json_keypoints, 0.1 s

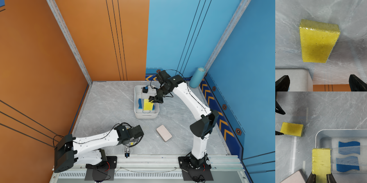R 324 -16 248, -1 58 -81, 100 1 0, 14. L 150 132 87, 40 2 -92, -3 100 1, 92. Camera -113 56 881, 64 1 -77, 1 -100 -1
{"right": {"points": [324.6, -86.3, 345.8, 306.5, -16.5, 248.3, 340.7, -16.0, 248.3]}, "left": {"points": [101.9, 129.2, 196.8, 148.0, 187.7, 87.4, 151.8, 75.8, 86.5]}}

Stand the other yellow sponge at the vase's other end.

{"right": {"points": [325.0, -83.6, 327.8, 308.3, -13.0, 230.9, 340.1, -12.6, 231.0]}, "left": {"points": [99.7, 128.7, 176.7, 139.8, 187.4, 65.1, 144.8, 75.7, 64.1]}}
